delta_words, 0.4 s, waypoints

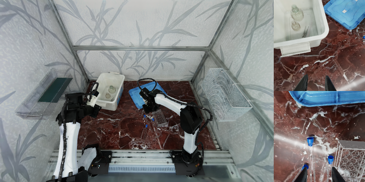R 95 787 445, -4 100 9, 94 1 35, 36. L -248 618 379, 25 74 63, 92 2 -39, 26. Camera 884, 0 77 64, 100 0 0

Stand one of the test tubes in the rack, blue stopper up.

R left 6 down 8 near 23 tipnear 9 tipright 4 L near 32 tipaway 2 ccw 2 tipright 1 open 1
